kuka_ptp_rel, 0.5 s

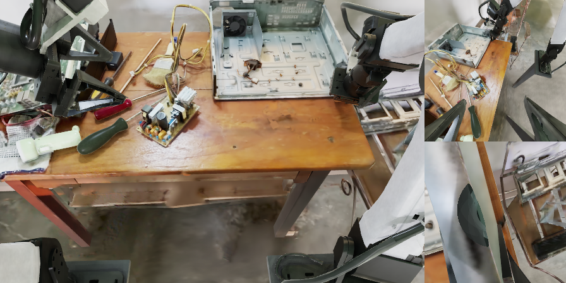R joints -16 113 67 -19 1 0, 423 -351 15, 40 -12 -91, -28 -96 0, 21. L joints 9 74 69 -74 54 75, 249 130 251, 24 -78 -58, -95 -31 2, 91. Camera -82 0 548, 58 -4 -81, -4 -100 2

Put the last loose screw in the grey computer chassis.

R: PTP_REL {A1 0.25, A2 -0.04, A3 -0.60, A4 0.60, A5 -0.01, A6 0.10}
R: GRIP(10.7)
L: GRIP(91.8)
